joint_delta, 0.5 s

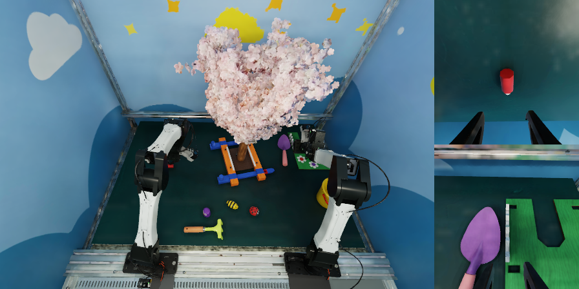R joints -5 119 76 4 -8 -6, 549 -375 70, 78 0 -62, 0 -100 0, 32. L joints -9 133 118 -79 -19 80, 439 288 70, 0 35 -94, -100 0 0, 44. Camera -126 62 870, 64 0 -77, 1 -100 1

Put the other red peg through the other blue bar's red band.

R500500500497500500501 L506493437561514508501
